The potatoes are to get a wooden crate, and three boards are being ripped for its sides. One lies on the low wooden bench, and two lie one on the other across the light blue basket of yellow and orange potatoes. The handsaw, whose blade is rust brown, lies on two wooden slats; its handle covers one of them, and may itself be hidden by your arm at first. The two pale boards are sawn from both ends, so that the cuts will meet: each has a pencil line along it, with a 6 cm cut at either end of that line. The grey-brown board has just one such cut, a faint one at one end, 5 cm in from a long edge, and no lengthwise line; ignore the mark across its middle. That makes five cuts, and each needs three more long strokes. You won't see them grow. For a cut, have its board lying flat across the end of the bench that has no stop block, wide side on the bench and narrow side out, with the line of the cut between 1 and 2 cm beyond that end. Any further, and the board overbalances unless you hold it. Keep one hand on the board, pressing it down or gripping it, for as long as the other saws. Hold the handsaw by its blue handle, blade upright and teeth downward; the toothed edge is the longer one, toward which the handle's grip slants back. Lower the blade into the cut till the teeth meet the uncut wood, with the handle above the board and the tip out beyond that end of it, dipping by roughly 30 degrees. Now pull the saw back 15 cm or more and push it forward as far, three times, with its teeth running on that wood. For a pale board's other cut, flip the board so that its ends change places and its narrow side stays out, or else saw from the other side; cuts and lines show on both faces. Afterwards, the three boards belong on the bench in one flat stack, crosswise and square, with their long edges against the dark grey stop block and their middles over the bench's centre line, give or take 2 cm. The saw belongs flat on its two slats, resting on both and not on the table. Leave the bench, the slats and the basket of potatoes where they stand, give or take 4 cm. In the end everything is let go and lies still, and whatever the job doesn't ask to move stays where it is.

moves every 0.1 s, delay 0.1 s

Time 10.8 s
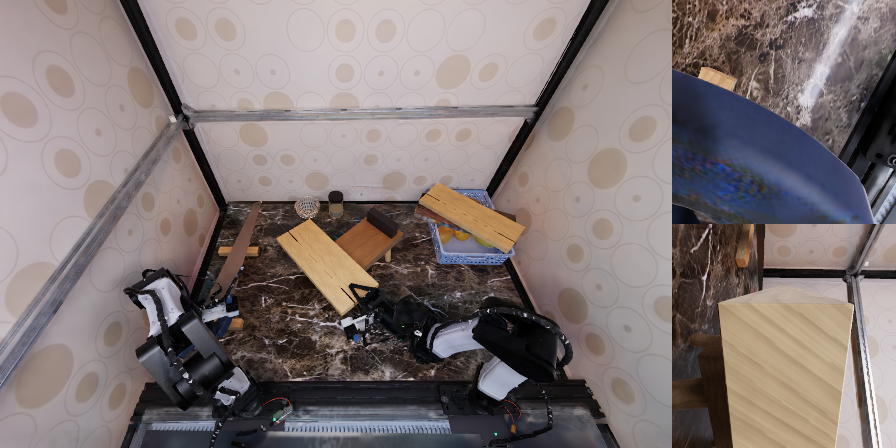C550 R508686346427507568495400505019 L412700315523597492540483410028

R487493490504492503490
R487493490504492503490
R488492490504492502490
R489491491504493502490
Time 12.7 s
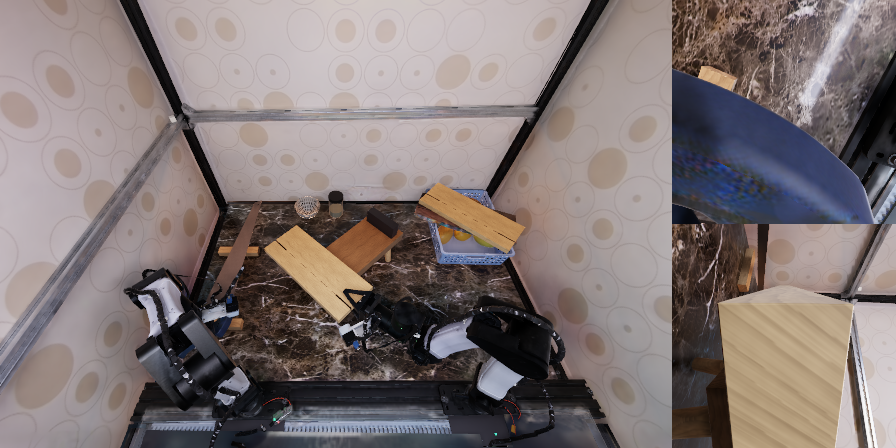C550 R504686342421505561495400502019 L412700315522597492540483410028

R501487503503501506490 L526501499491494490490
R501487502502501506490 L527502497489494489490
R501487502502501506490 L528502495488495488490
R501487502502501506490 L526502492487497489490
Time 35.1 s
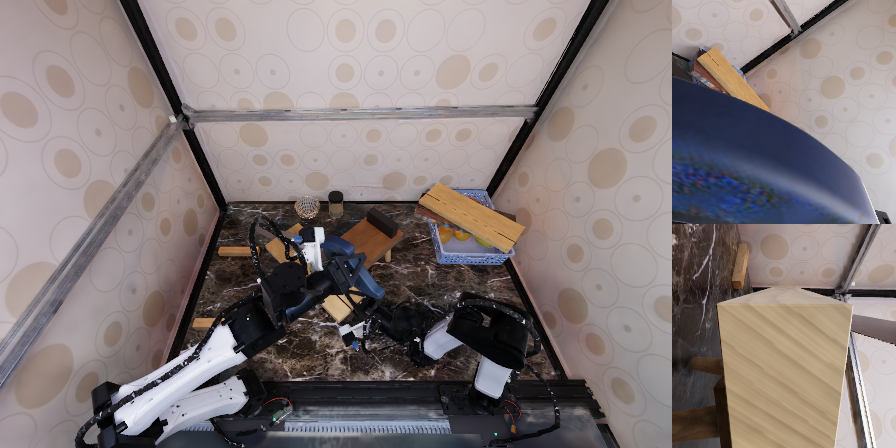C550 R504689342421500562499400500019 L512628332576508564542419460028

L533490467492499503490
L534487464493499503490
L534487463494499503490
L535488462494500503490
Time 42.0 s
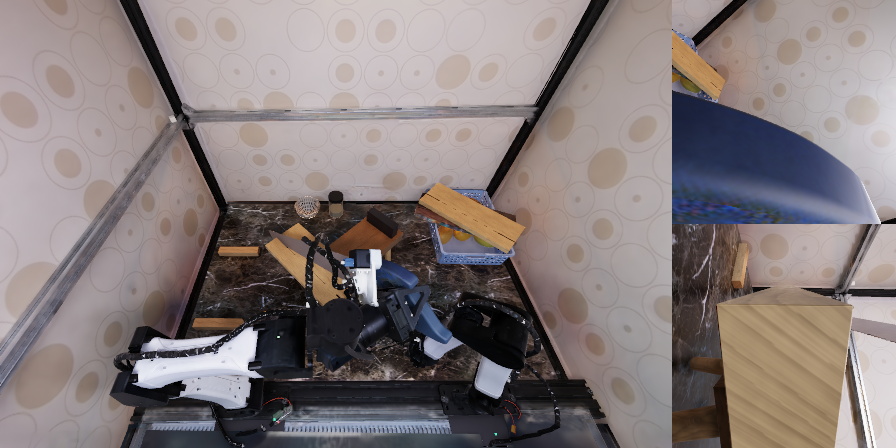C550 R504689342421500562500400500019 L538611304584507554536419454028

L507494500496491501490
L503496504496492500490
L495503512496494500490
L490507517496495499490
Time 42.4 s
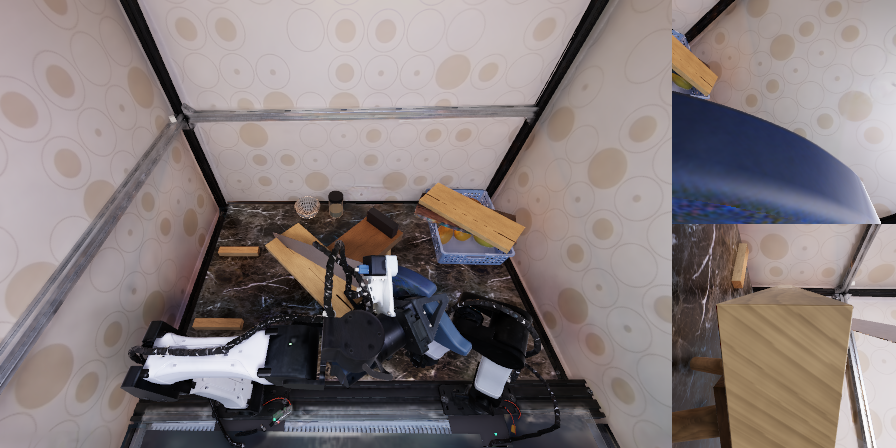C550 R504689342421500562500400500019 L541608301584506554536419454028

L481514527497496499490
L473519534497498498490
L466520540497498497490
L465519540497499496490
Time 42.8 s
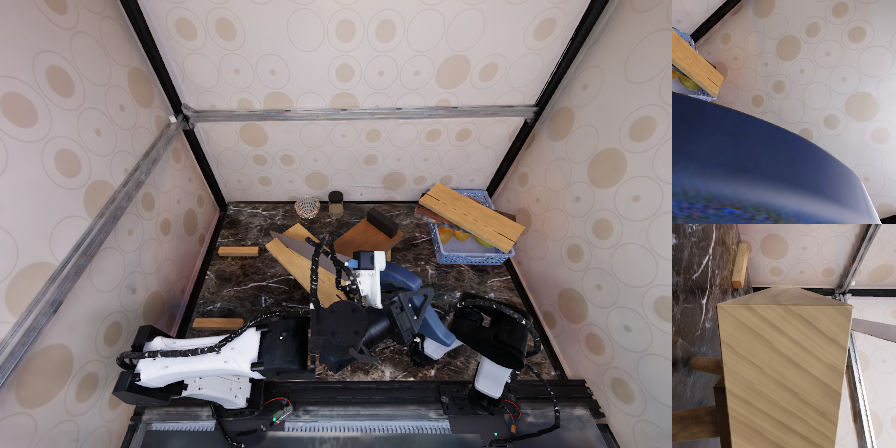C550 R504689342421500562500400500019 L533613309584507553536419454028

L466520538498499497490
L468522538498500497490
L469524538498499499490
L468524540499497499490
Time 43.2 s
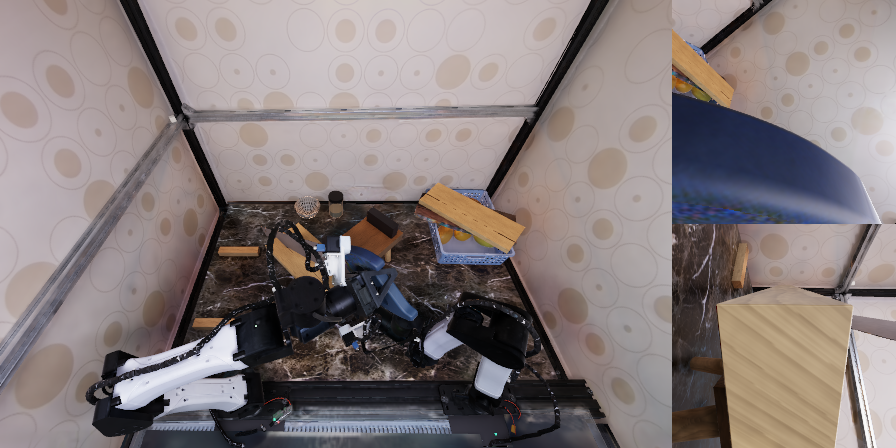C550 R504689342421500562500400500019 L521619321584503554533417454028

L473523534499496501490
L476522531499495503490
L483515523500495505490
L487509518500496507490
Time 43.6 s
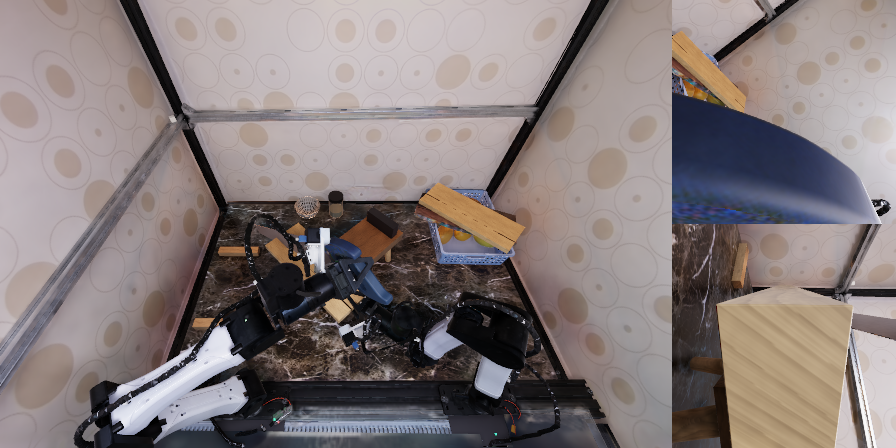C550 R504689342421500562500400500019 L513625330584503554533417455028

L487499517499495508490
L485491518497495509490
L483472523499492507490
L482457526501489505490
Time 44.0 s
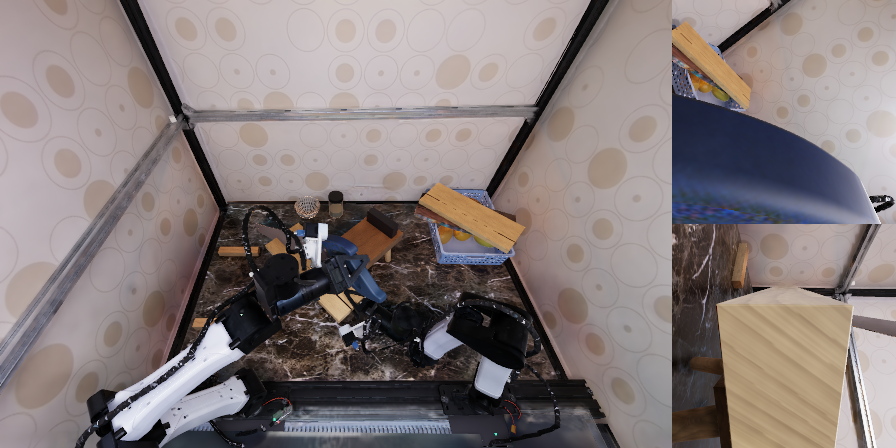C550 R504689342421500562500400500019 L512622331586508551534417456028

L484468522503489504490
L486484518502490504490
L488502516501490506490
L490507516500491506490
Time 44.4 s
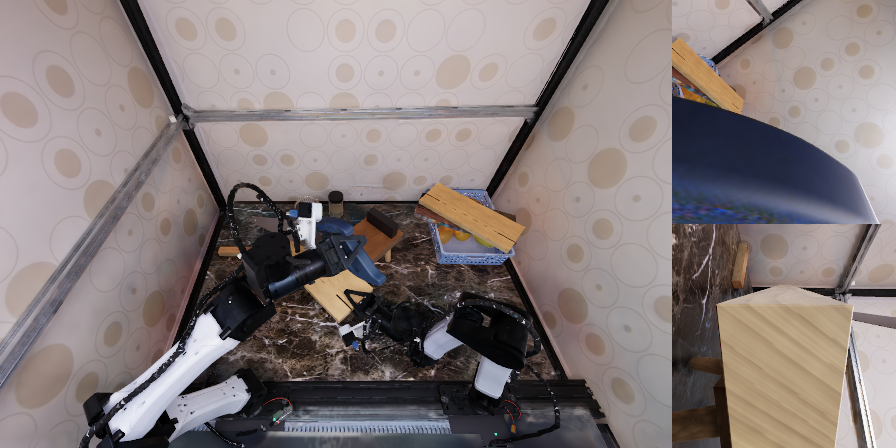C550 R504689342421500562500400500019 L510613333585507553534417456028

L490502516502490505490
L490499516503490504490
L491497514503491503490
L491496512504492502490
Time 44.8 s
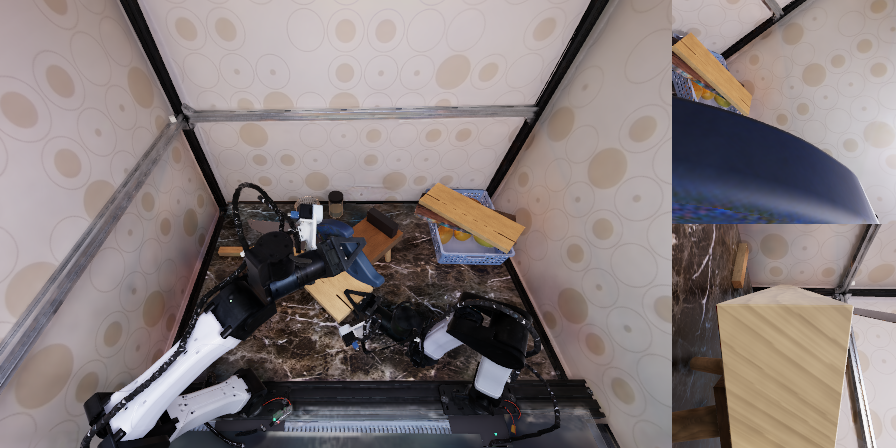C550 R504689342421500562500400500019 L510615335583511555538417459028

L493495508503494501490
L496496504502497501490
L498497501
hold
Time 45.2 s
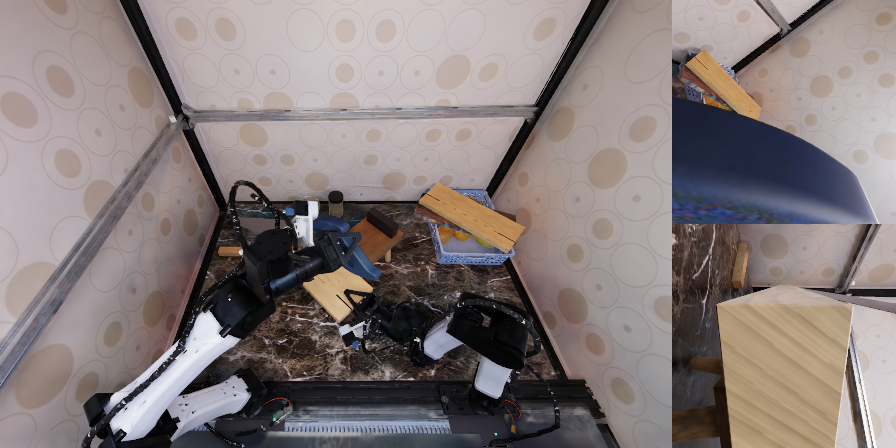C550 R504689342421500562500400500019 L508613337580510560541419458028

L501502500
L501503500
L501503500
L501502499
L502502499
L502502499
L502502499
hold
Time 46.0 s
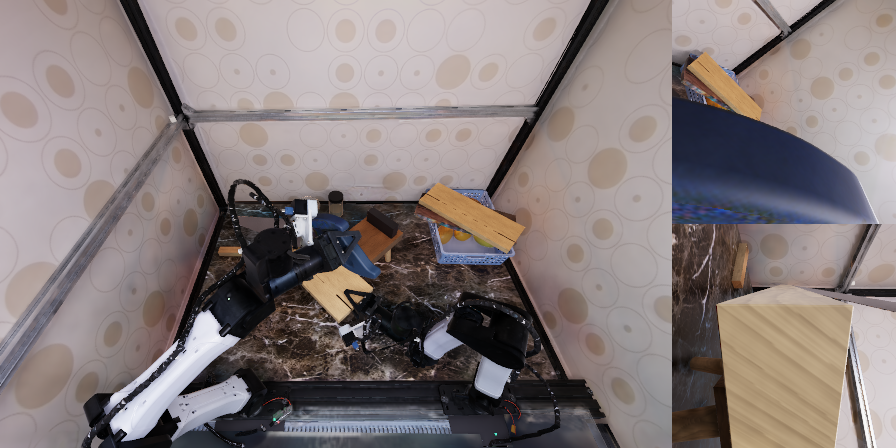C550 R504689342421500562500400500019 L507614337579510560542419458028

hold
L502500497500497501490
L503498495500494502490
L513491484500496502490
L520482474501498502490
L525474468503500500490
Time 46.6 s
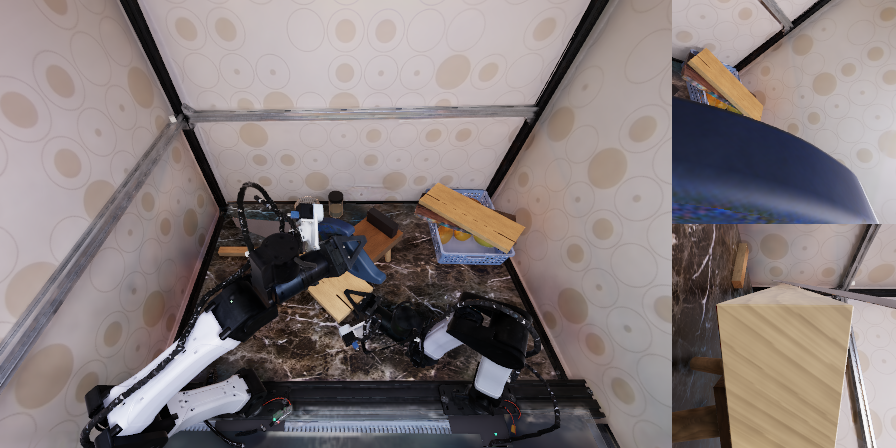C550 R504689342421500562500400500019 L513612332580512559543420458028

L525472467503501498490
L519480475502500498490
L515488483501498499490
L510503490500497501490
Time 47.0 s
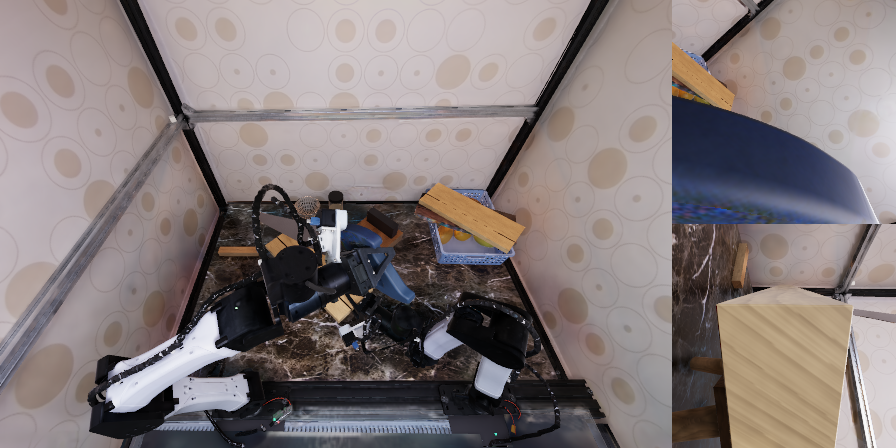C550 R504689342421500562500400500019 L522604319585507552537421451028

L508511494500496501490
L505512496500496500490
L506514497500497499490
L505522498
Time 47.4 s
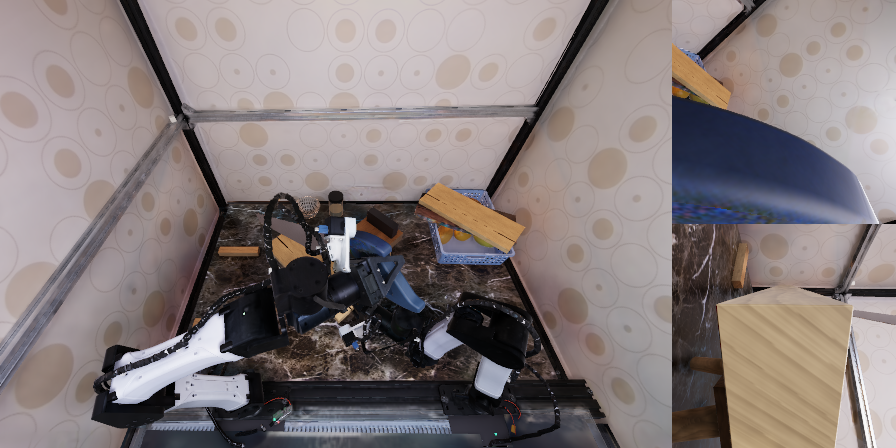C550 R504689342421500562500400500019 L525606316584507553537421451028

L503527497
L502531496500498500490
L501529495500499501490
L501523495
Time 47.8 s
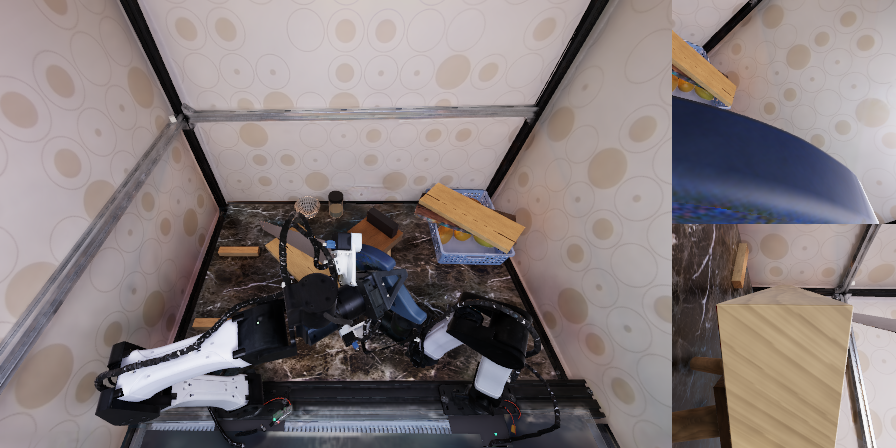C550 R504689342421500562500400500019 L528615315584509553539422451028

L500518495499500500490
L497514500
L494511505497501498490
L492510508497501497490
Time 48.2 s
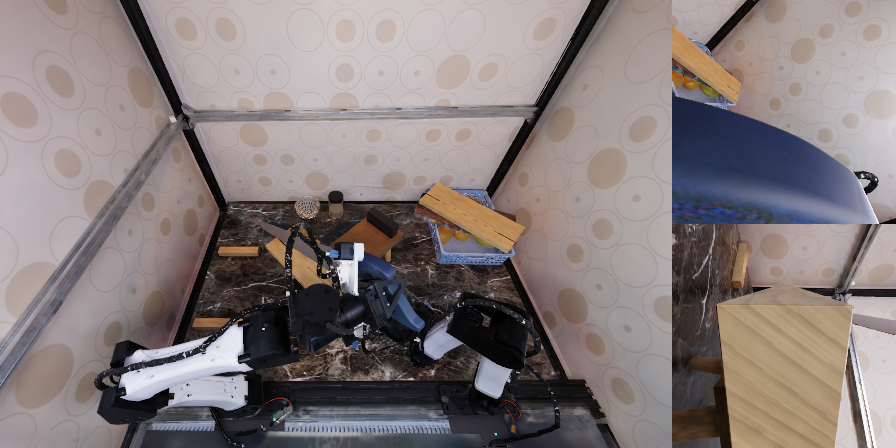C550 R504689342421500562500400500019 L528619314584509553540424449028

L492511509497501498490
L493511509498501499490
L493510508
L492510508
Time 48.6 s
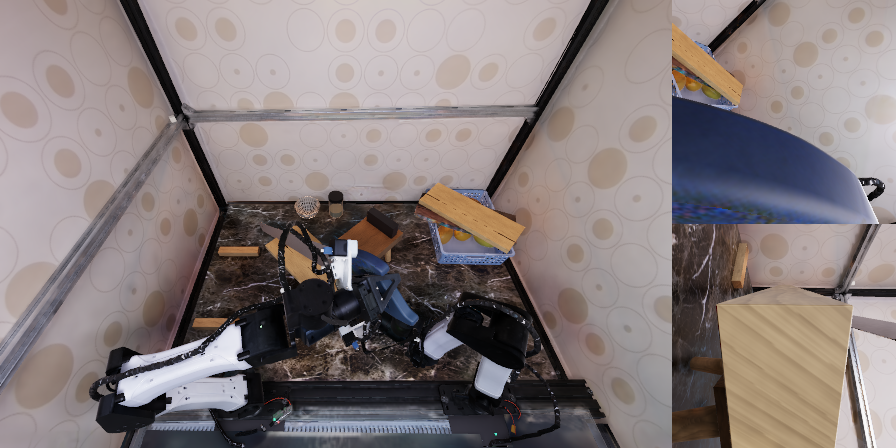C550 R504689342421500562500400500019 L525621318584508553539422451028

L492510508498502499490
L491509509
L492508508
L493508507499502498490
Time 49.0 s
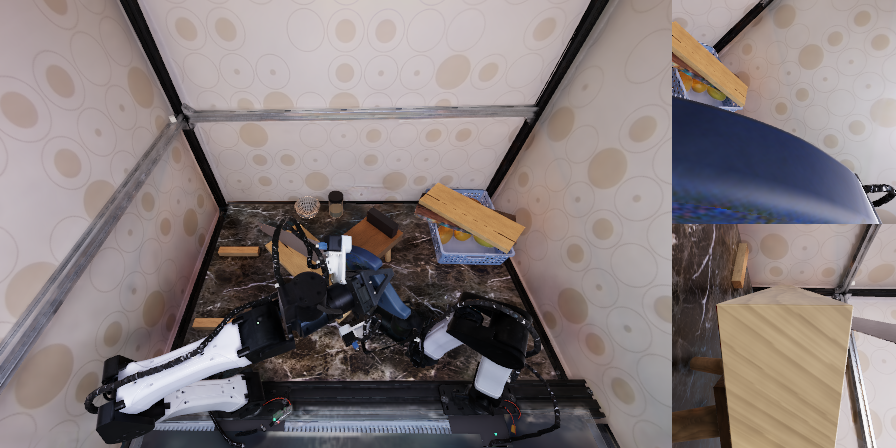C550 R504689342421500562500400500019 L522623322584509554539422452028

L493507507500502498490
L493507507500502497490
L493505507500502497490
L493503507500502497490
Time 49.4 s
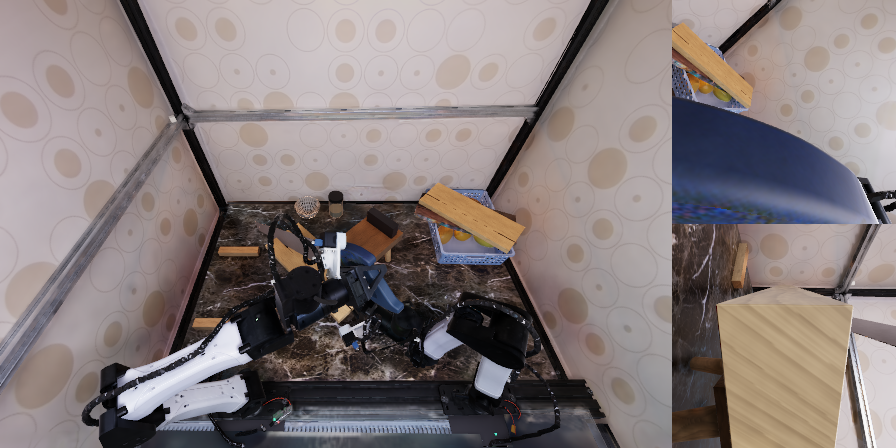C550 R504689342421500562500400500019 L520626326584509554539421452028

L493502506501503497490
L493501506501503497490
L493502506502503496490
L494504504501504497490
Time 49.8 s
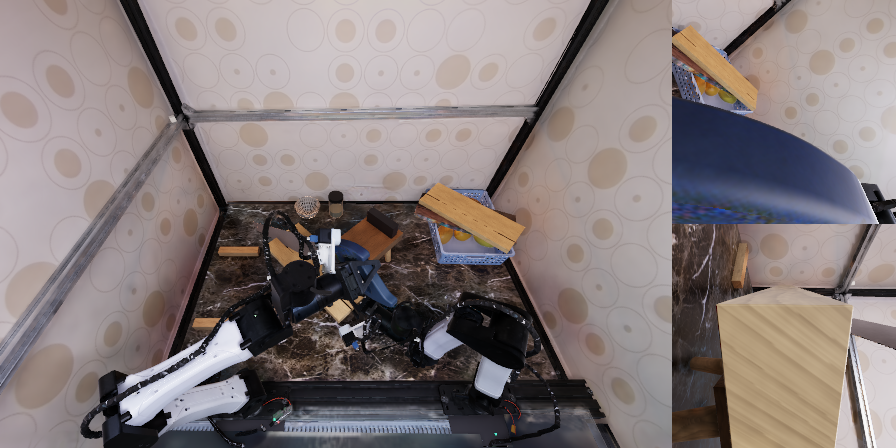C550 R504689342421500562500400500019 L518628330583510554540421453028

L495506502501505498490
L491499503501505498490
L486492505502504497490
L483491504503504496490
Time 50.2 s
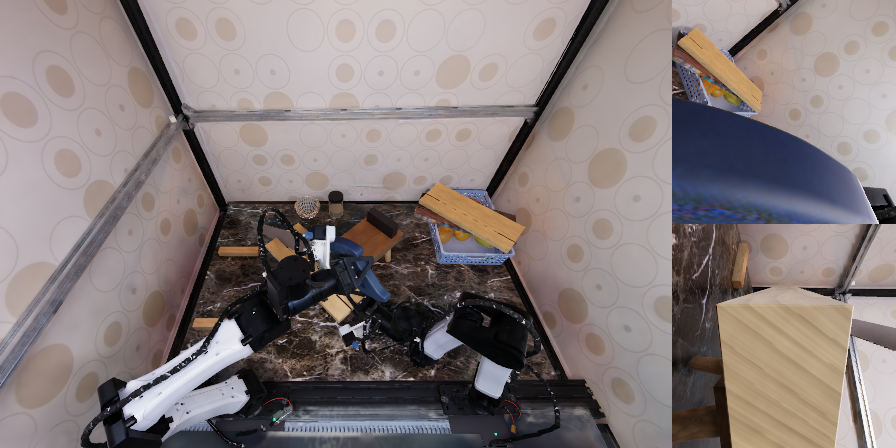C550 R504689342421500562500400500019 L514630334583510554539421454028

L483493501503503496490
L486498500503502497490
L489503502502501498490
L494508503
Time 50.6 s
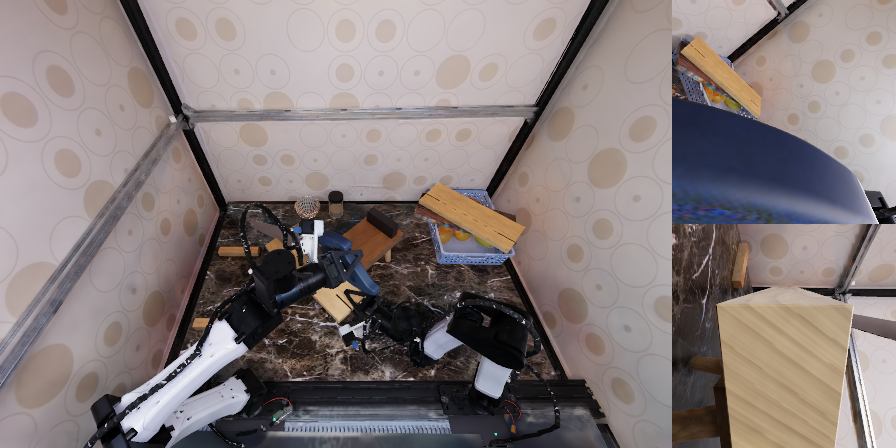C550 R504689342421500562500400500019 L509629336584508554537420453028

L496510503501500500490
L497506500
L497500499
L497498500
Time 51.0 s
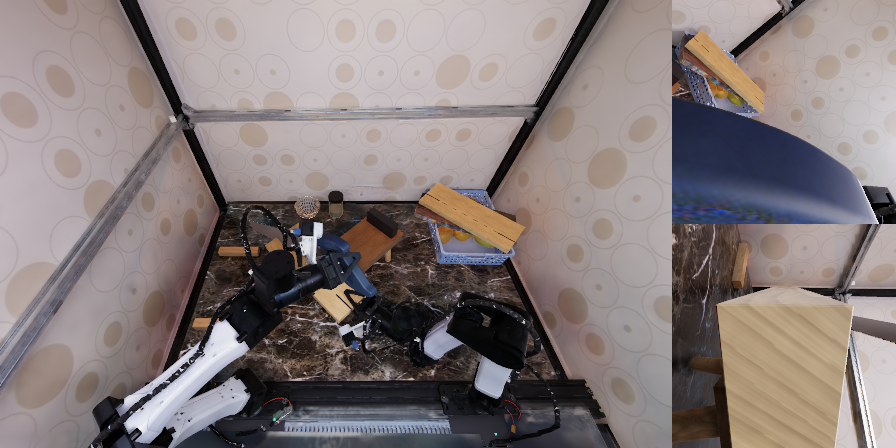C550 R504689342421500562500400500019 L509632337584509553538420454028

L497498500
L497498500
L497498500
L497497500
L498497500
L499497500
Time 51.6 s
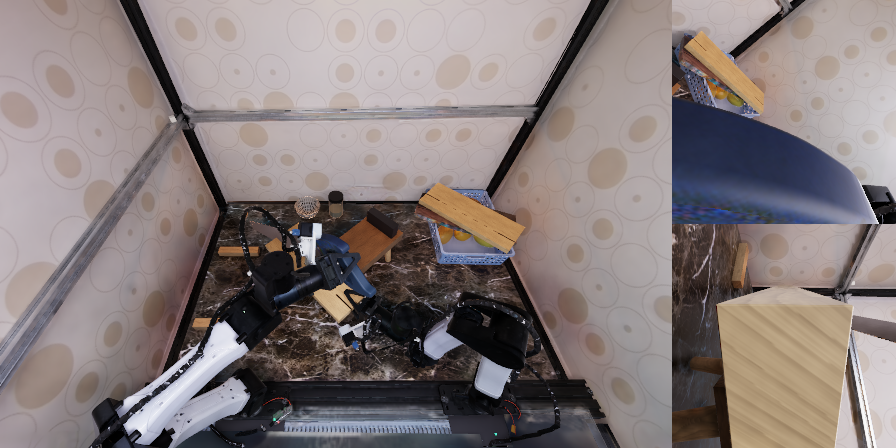C550 R504689342421500562500400500019 L508632337584508553537420453028

L499498500
hold
hold
hold
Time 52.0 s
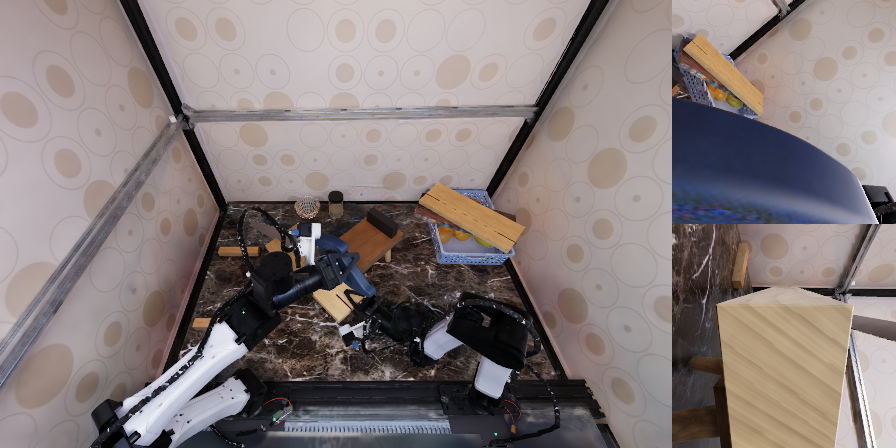C550 R504689342421500562500400500019 L508631336584507553537420452028

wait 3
L502501499500500499490
L503503497
L501504499498499498490
L499505502496497497490
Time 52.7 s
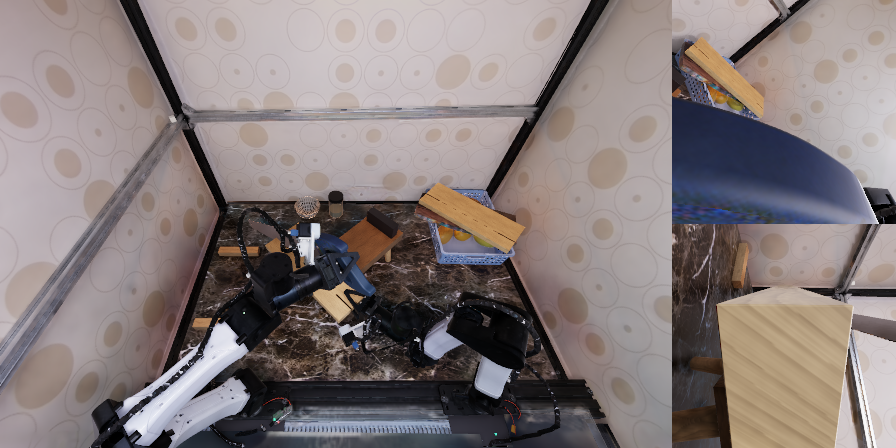C550 R504689342421500562500400500019 L508632337584506554537421452028

L503502499495495498490
L506500496494492499490
L516494486494492501490
L523487479494492501490
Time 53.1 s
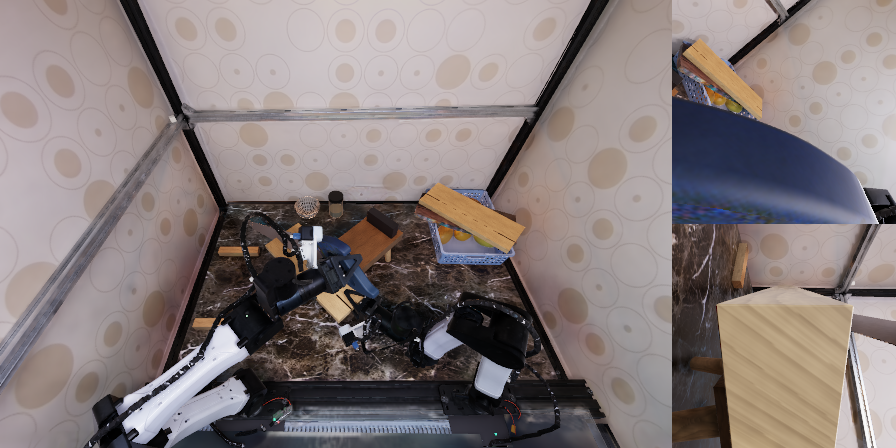C550 R504689342421500562500400500019 L511631334583505556538421451028

L530481471493493502490
L534481469493493503490
L536484468493494505490
L536487467494494506490
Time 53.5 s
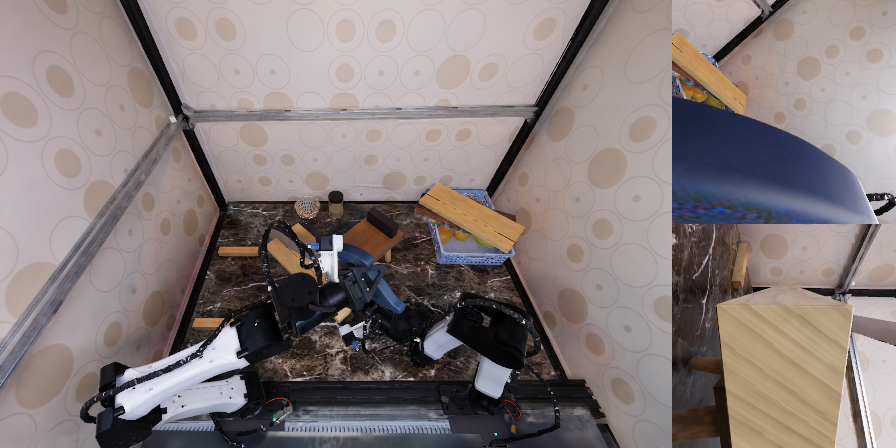C550 R504689342421500562500400500019 L523621320583504556536421451028

L536489466495496506490
L537490464496498507490
L532494470496499506490
L528497473496501506490
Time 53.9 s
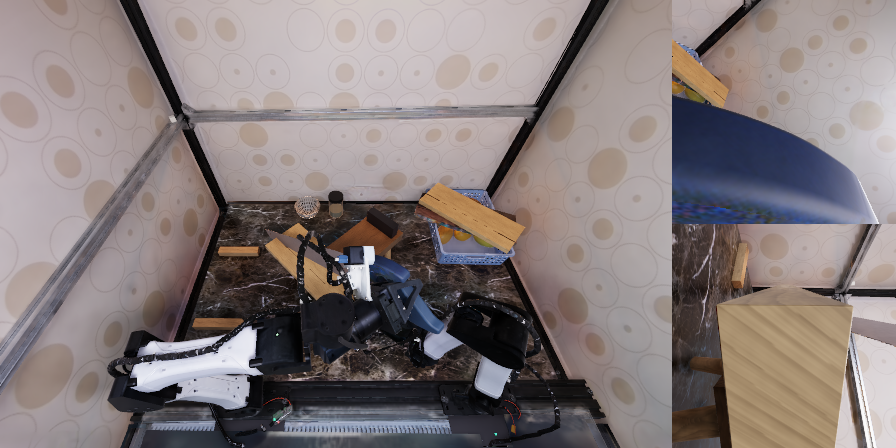C550 R504689342421500562500400500019 L536612308583503556536421451028

L518505482496502506490
L513508487496503506490
L504515495496505506490
L499519499496507506490
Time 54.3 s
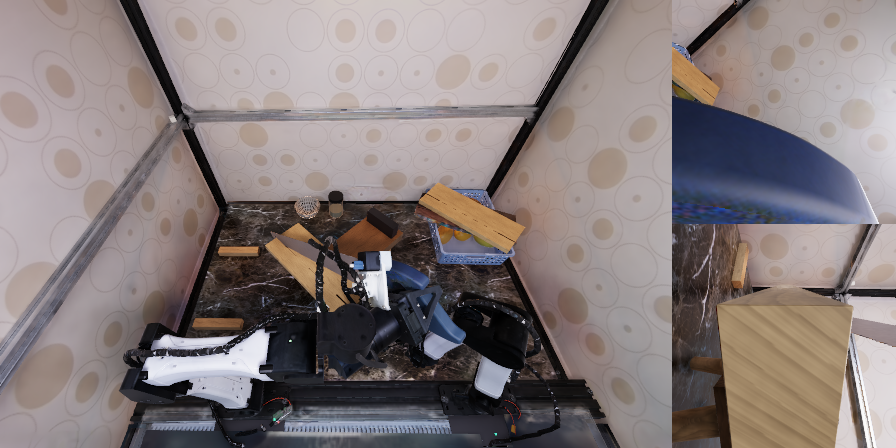C550 R504689342421500562500400500019 L539609305583503556536420451028

L489527509496508505490
L479535516496510505490
L472537522497510504490
L471535524497511502490
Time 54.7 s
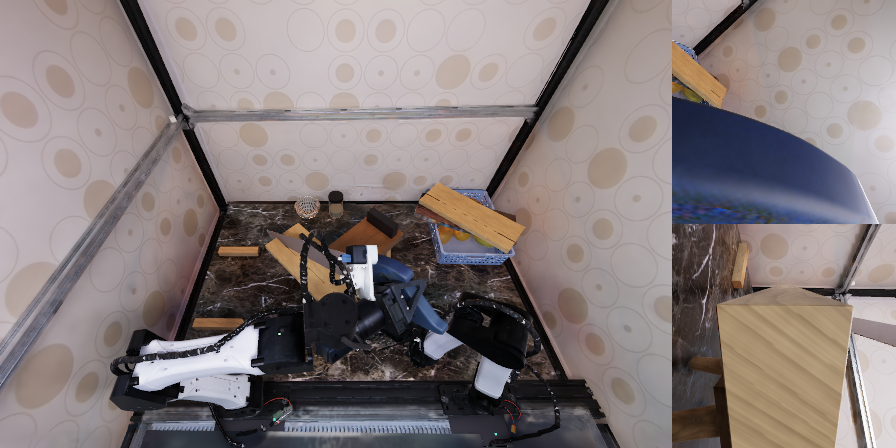C550 R504689342421500562500400500019 L531615313583504555536420451028

L472533525497511501490
L473533524497512501490
L474532524498510501490
L474530525498509501490
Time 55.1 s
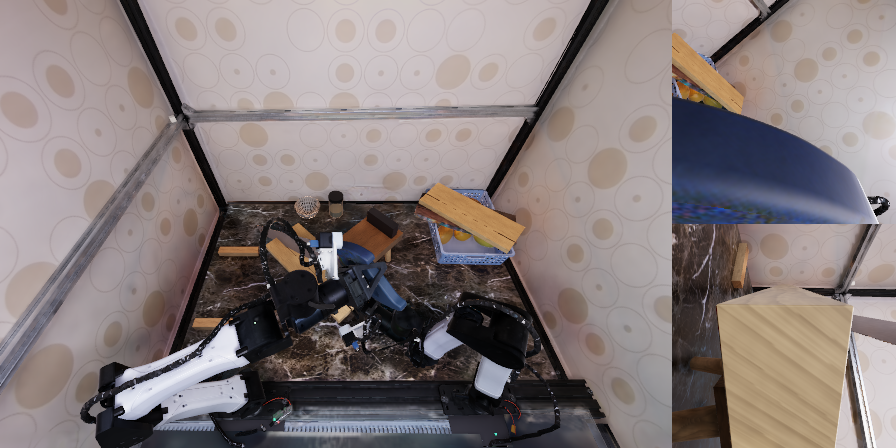C550 R504689342421500562500400500019 L517624328583503556535420452028

L478526522497506501490
L481523520497503501490
L490516510496502501490
L495512505496501501490
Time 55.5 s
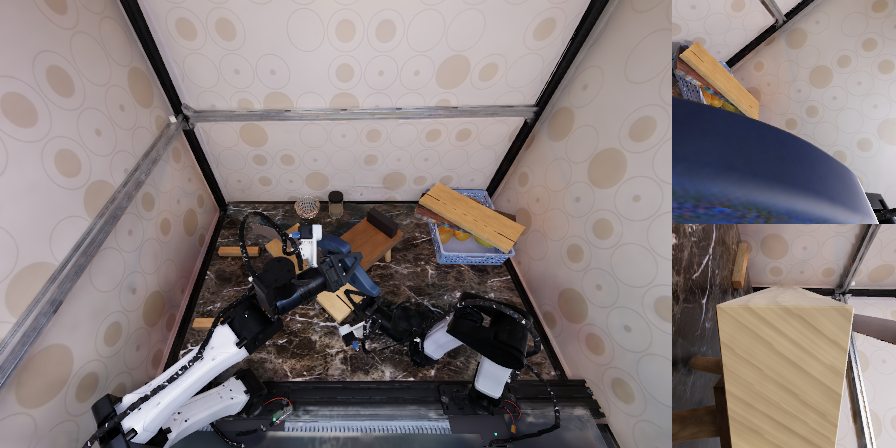C550 R504689342421500562499400500019 L508631337583504556536420452028

L502507498495498502490
L507504495494495502490
L517497485494494503490
L524490477494493503490
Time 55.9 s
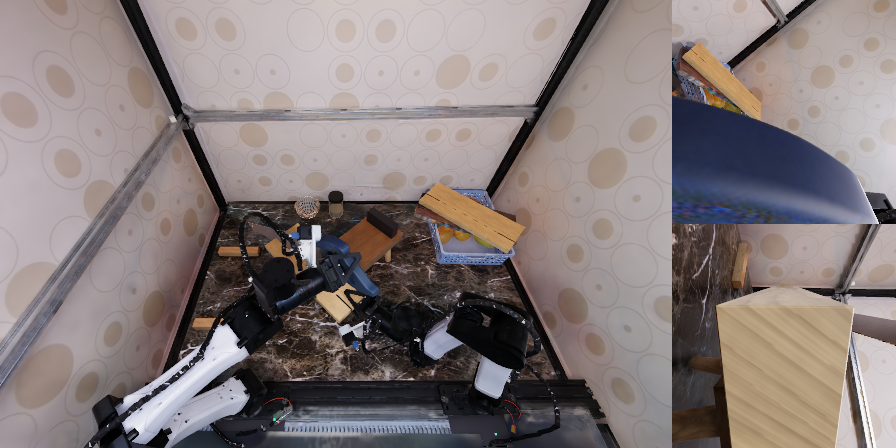C550 R504689342421500562499400500019 L511630334582504557537421452028

L531484470493494503490
L534484468493494504490
L536486467493494505490
L537487467494495506490
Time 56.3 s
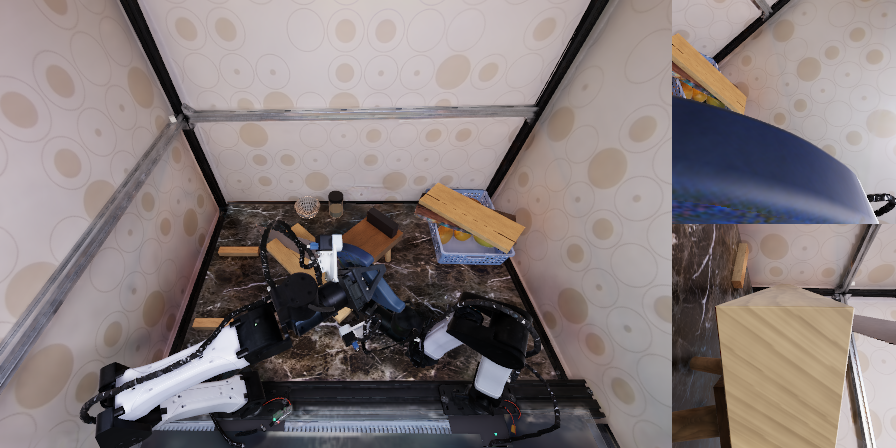C550 R504689342421500562499400500019 L523621320583503556536421451028

L537489466495496506490
L537490465495498506490
L532494469496499507490
L528498473497501508490
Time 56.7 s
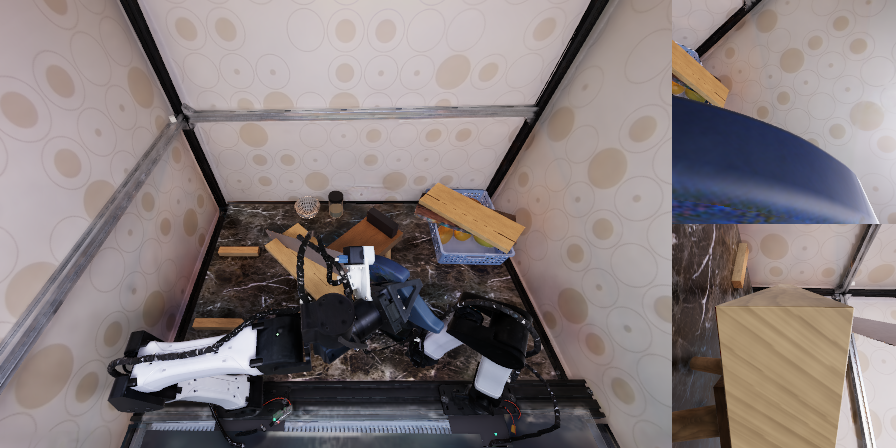C550 R504689342421500562499400500019 L536612308583503556536421451028

L518504483498501507490
L511508489499501508490
L506506493499502506490
L505501493499502504490
